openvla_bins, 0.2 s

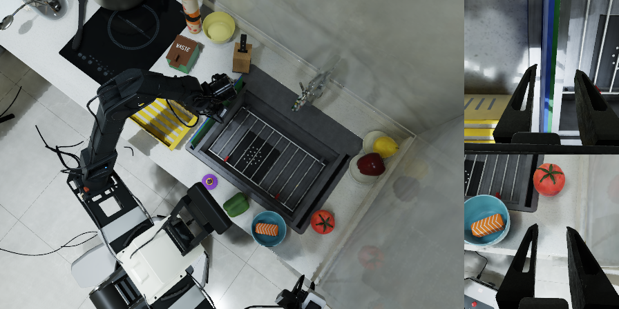R 190 330 840, 42 -55 73, 85 52 -10, 23. L -52 -152 1086, 19 -2 98, 80 58 -14, 31. Camera 1320, 0 -19 -98

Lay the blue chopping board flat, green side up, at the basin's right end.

128 128 128 128 128 128 65 130 128 141 127 127 128 0
